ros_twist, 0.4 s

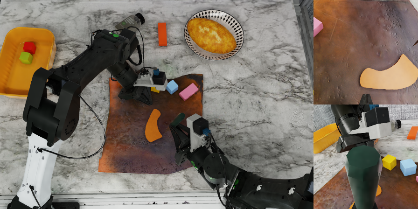R 222 -62 118, 81 56 -19, 51 -82 -24, 12. L 325 9 47, -43 -57 -70, -90 33 29, 0. Camera 4 3 863, 36 -2 -93, -1 -100 2

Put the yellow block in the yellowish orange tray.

right_twist: {linear: {x: 0.001, y: 0.002, z: 0.002}, angular: {x: 0.01, y: 0.00, z: 0.01}}
right_gripper: {position: 0.000}
left_twist: {linear: {x: 0.151, y: -0.013, z: 0.012}, angular: {x: 0.56, y: -0.74, z: 0.10}}
left_gripper: {position: 0.000}
